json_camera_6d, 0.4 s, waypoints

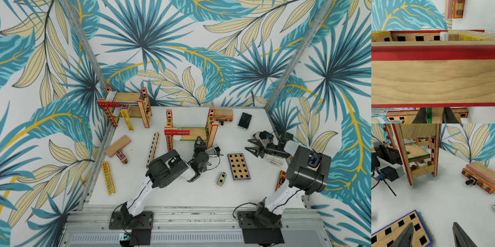R 359 120 907, -82 -15 55, 49 -68 54, 53. L 78 92 939, -2 -77 64, -4 64 77, 16. Camera 896, 2 -62 -78
{"right": {"position": [0.359, 0.120, 0.907], "rotation": [-0.292, -0.717, -0.633, 0.494, -0.679, 0.543], "gripper": 0.053}, "left": {"position": [0.078, 0.092, 0.939], "rotation": [0.999, 0.010, 0.042, -0.039, 0.638, 0.769], "gripper": 0.016}}

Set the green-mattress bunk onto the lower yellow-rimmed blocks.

{"right": {"position": [0.359, 0.120, 0.907], "rotation": [-0.292, -0.718, -0.632, 0.494, -0.679, 0.543], "gripper": 0.053}, "left": {"position": [0.067, 0.095, 0.940], "rotation": [0.999, 0.012, 0.030, -0.031, 0.625, 0.780], "gripper": 0.000}}
